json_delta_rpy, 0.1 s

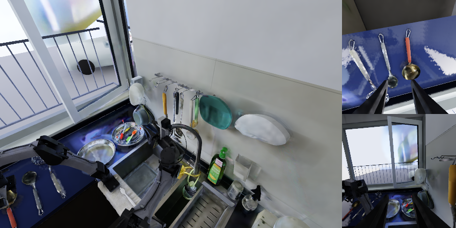R 212 -13 504, 3 95 30, 100 -1 -7, 50. L -395 413 185, -15 5 -99, -98 15 16, 49. Camera -95 -428 984, 57 52 -63, 67 -74 -1

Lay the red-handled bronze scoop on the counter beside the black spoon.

{"left": {"position": {"x": 0.3, "y": -0.3, "z": -0.1}}}
